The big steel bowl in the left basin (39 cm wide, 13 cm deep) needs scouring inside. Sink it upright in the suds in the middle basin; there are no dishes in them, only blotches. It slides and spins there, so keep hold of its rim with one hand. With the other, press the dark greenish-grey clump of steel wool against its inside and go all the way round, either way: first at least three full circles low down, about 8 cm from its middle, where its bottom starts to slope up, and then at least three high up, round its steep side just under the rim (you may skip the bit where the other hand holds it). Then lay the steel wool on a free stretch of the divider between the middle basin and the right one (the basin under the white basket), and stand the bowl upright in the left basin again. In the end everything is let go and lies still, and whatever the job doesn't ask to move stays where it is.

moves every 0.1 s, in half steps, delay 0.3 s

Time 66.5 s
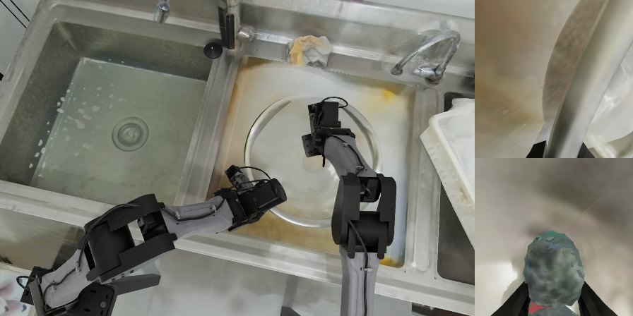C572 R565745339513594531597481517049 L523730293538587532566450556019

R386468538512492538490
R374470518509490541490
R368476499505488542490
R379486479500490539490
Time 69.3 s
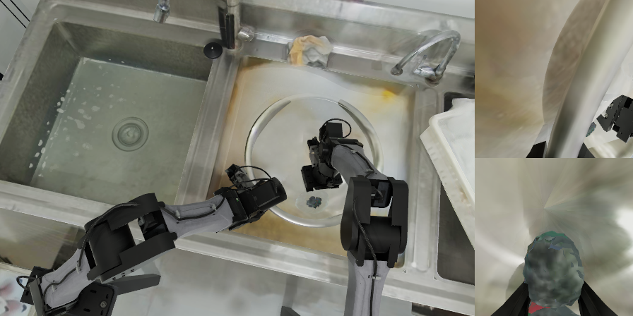C572 R561747304496599490599506515049 L523730294538587532567450555019

R590484595535496466490 L498502500500494500490
R582488609538498470490 L498502500500494500490
R550490607536498478490 L498500500500494500490
R520490600533496483490 L498500500500494500490
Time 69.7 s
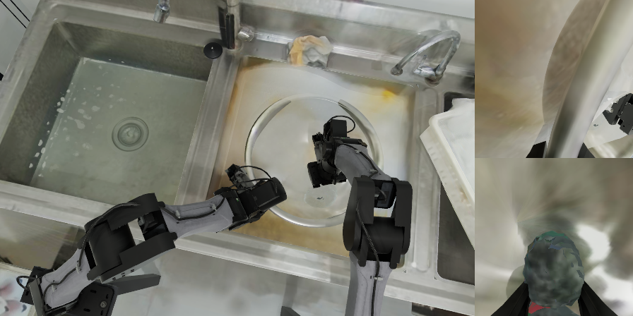C572 R568746311507600499598494519049 L523730294538587532567450555019

R504488602533494485490 L498500500500494500490
R487482600534494489490 L498500500500494500490
R470476601536494495490
R467470604543496497490
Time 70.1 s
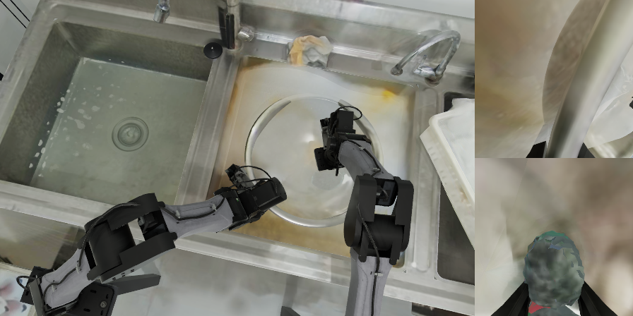C572 R574747324514598514597484517049 L523730294538587532567450555019

R452468601541498506490
R437470591537498515490
R424474581531498523490
R410472567524496531490
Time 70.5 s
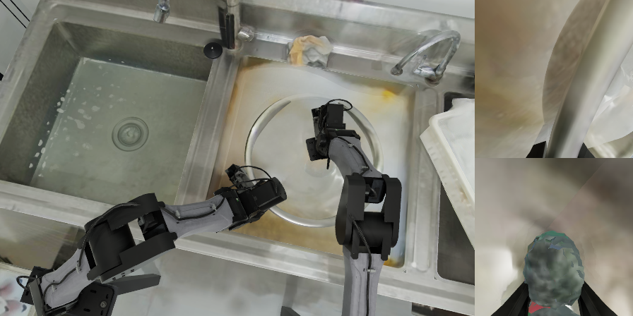C572 R568745336514595528596480518049 L523730294538587532567450555019

R400468554517494535490
R394468544513492536490
R386472523508492537490
R375476505504490540490
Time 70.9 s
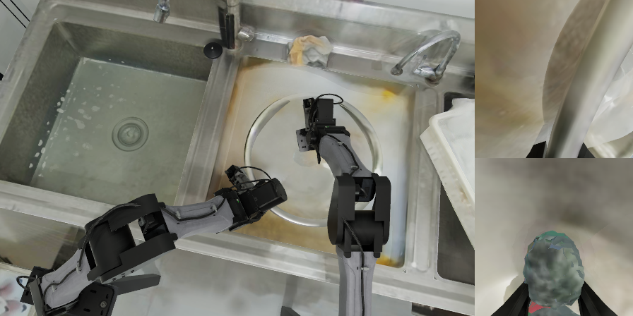C572 R559743343508593537598485516049 L523730294538587532565450557019

R374480491500488539490 L500500498500506502490
R395490469493492539490 L500500498500506502490
R400498447490490540490 L500500498500506502490
R391502431486486541490 L500500498500506502490
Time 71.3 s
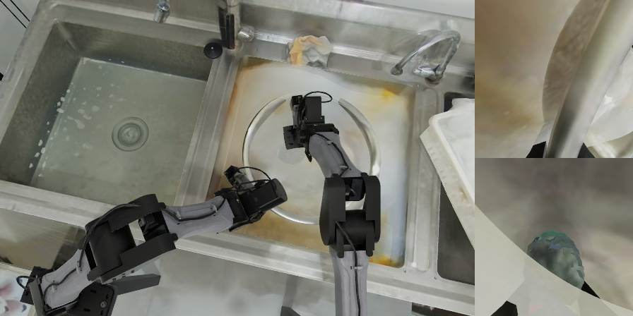C572 R547742345495593538599498516049 L523730294537587534564450559019

R406496423481486538490 L500500498500506502490
R421498409475486538490 L500500498500506502490
R427500399470486537490 L500500498500506502490
R447498390465486534490 L500500498500506502490
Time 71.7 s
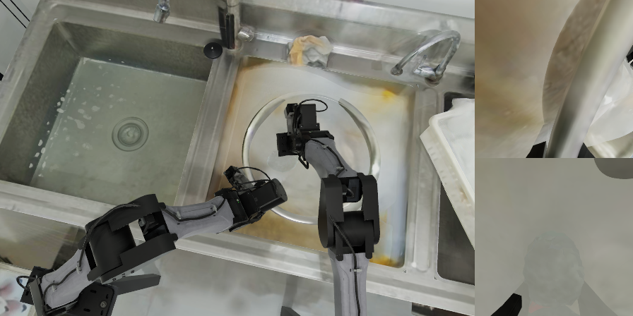C572 R540745338484593533598512514049 L523730294537586534563450559019

R468500382458486529490 L500500498500506502490
R485500376453488525490 L500500498500506502490
R498498372449486517490 L500500498500506502490
R504496369447484511490 L500500498500506502490
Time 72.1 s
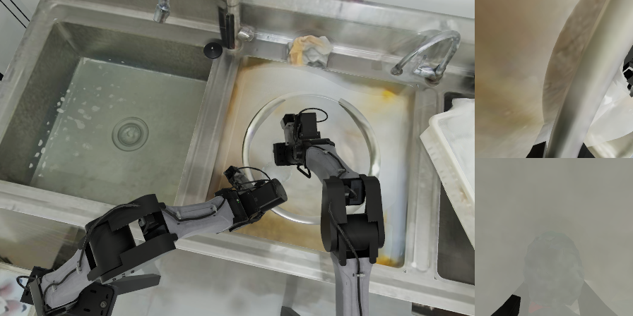C572 R536746329473593526596524514049 L523730294537587534564450559019

R506494377450482507490 L500500498500506502490
R508490386453484504490 L500500498500506502490
R511488396457484501490
R510486402461484500490
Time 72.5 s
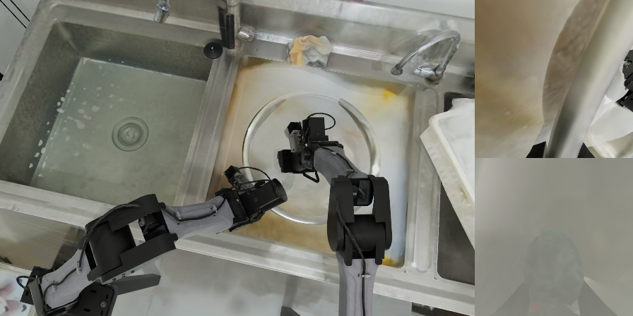C572 R537747321466593515594533511049 L523730294537587534564450559019

R506486412465486501490
R507484422469486500490
R511482431471490499490
R515482436472490497490
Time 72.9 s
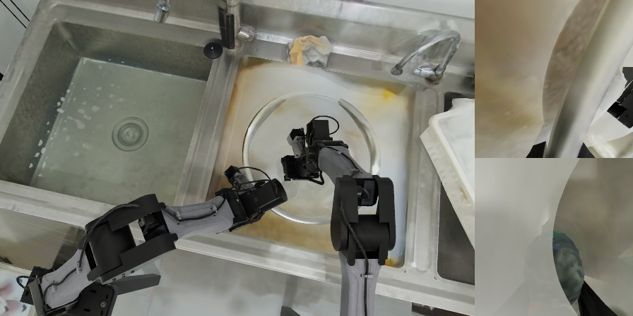C572 R539747314465594505593534510049 L523730294537587534564450558019

R517480438474490496490
R514482443476490496490
R514482449479492497490
R512482449479492497490
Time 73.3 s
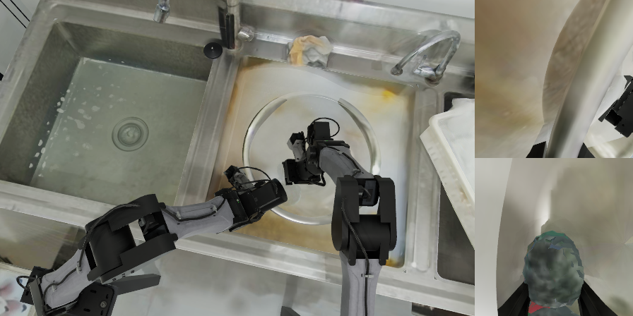C572 R540747310465594499593535510049 L523730294537586534564450558019

R510482452481492497490
R508484452481492497490
R500500500500500500490
R500500500
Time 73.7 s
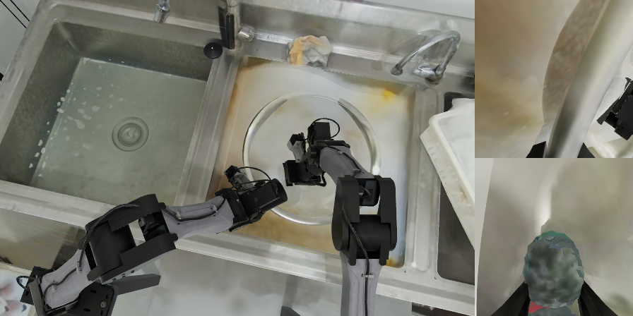C572 R540747309465594498593535511049 L523730294537587534564450558019

hold
R501500496
R500500494
R500500494
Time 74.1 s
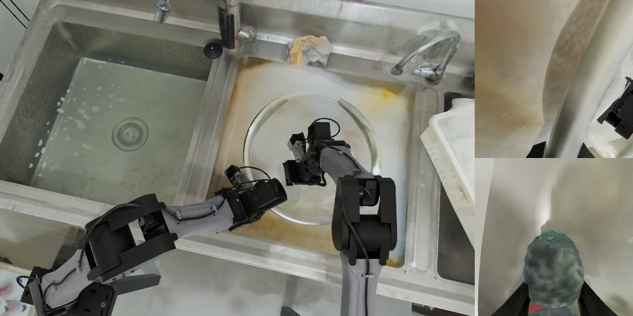C572 R541747310466594498593534511049 L523730294537587533565450557019

R500500492
R500500492
R500500492
R502498491
R502500491
R502500491
R502500491
R502500491
R500500492
R500500492
R500500492
R502500491
R500500492
R500500492
R502500491
R500500492
R500500492
R500500492
R502500491
R500500492
R500500492
R502500491
R500500492
R509486465491496490490
R520474439484492479490
R520470435484492477490
R526460417478488471490
R527450404473484468490 L498500509
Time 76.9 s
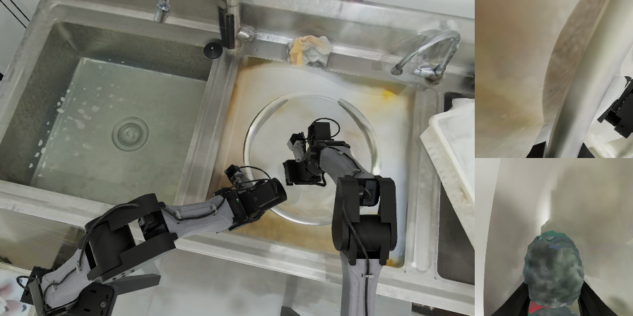C572 R541747309466594499593534511049 L523730294538587533565450557019

R522450410474484472490 L495500514502494500490
R543434402467486477490 L492500518502492500490
R563422393462486481490 L492500518502492500490
R585428406463486478490 L492500518502492500490
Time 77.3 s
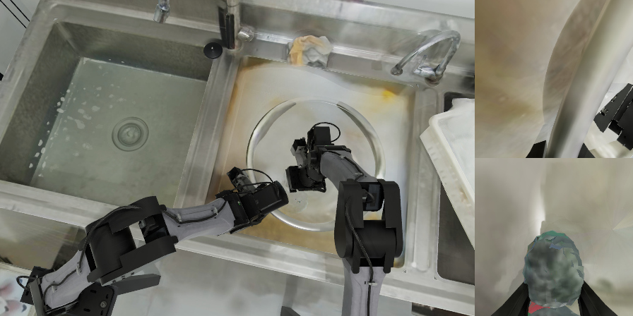C572 R545745304478598496597522512049 L524730292539587531568451555019

R601442420465486476490 L492500518502492500490
R607456433468486473490 L492500518502492500490
R605460457476486469490 L492500518502492500490
R606464471479486466490 L493500514502492500490
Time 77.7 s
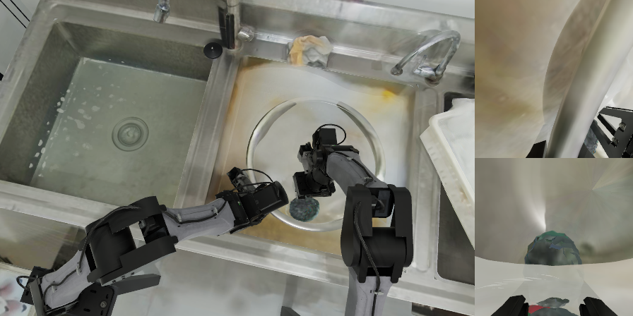C572 R553739296487598488598514513049 L524730291539587531568451555019

R608468485485486465490 L495500512502492500490
R607472499491488465490 L495500512502494500490
R606478510496488468490 L495502512502494500490
R604482521500490469490 L497500511502494500490
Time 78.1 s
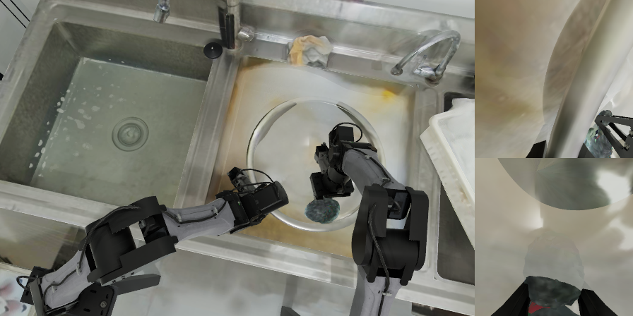C572 R566736296500599484599503514049 L524730291539587531568451555019

R600484534505490470490 L497500511502494500490
R597484549509492471490 L495500512502494500490
R595484558513492472490 L495500512502494500490
R588480570518494475490 L497500511502494500490
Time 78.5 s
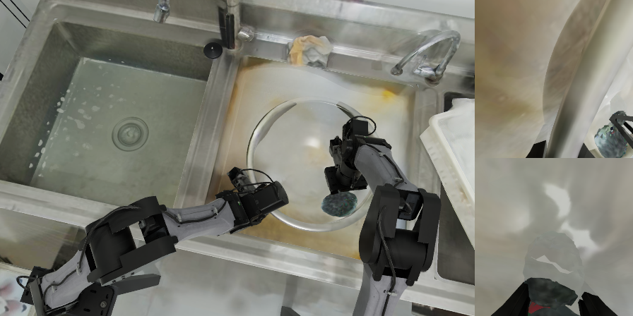C572 R578734300511599488598491516049 L524730291539587531568451555019

R580476579521494476490 L497500511502494500490
R578474587523496478490 L495500512502494500490
R565470593528502480490 L497500511502494500490
R550466597531510484490 L497500511502494500490
